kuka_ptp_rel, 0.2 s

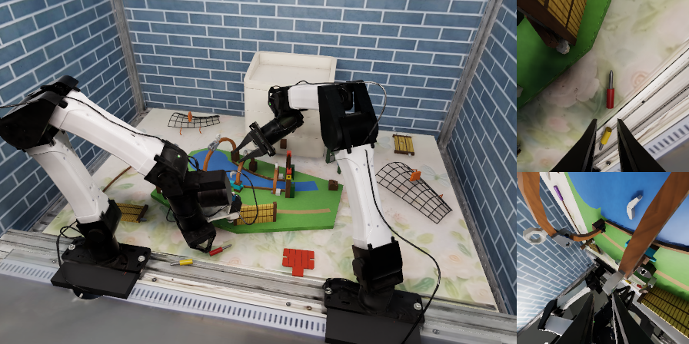R joints 32 129 105 -59 -58 40, 312 55 135, -39 76 -52, -27 -63 -72, 24. L joints -79 78 39 -42 -6 -30, 61 85 46, 13 -14 -98, -75 -66 -1, 28. Camera -467 -153 704, 77 15 -62, 20 -98 0

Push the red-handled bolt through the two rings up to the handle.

R: GRIP(24.1)
L: PTP_REL {A1 -0.13, A2 -0.16, A3 -0.08, A4 0.11, A5 0.07, A6 0.00}
L: GRIP(29.0)
